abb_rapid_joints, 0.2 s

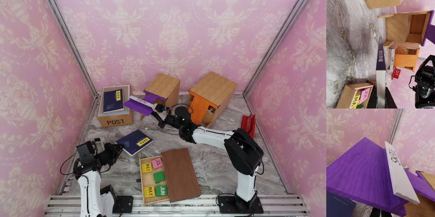R joints 43 112 71 36 -18 -15, 388 122 229, 49 87 -9, 85 -46 24, 0. L joints 27 45 25 -32 54 -45, 234 270 143, 70 -55 -46, 37 -29 89, 11. Camera -122 61 885, 63 0 -77, 0 -100 0
T_ROB_R: MoveAbsJ [42.7,111.6,71.0,35.8,-18.0,-15.2], vmax, fine, tool0;
T_ROB_R: g_MoveTo 0.0;
T_ROB_L: MoveAbsJ [26.9,45.1,25.0,-31.6,53.5,-45.0], vmax, fine, tool0;
T_ROB_L: g_MoveTo 10.6;

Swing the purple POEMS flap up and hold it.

T_ROB_L: MoveAbsJ [26.5,45.8,24.7,-30.1,54.7,-45.6], vmax, fine, tool0;
T_ROB_L: g_MoveTo 0.0;
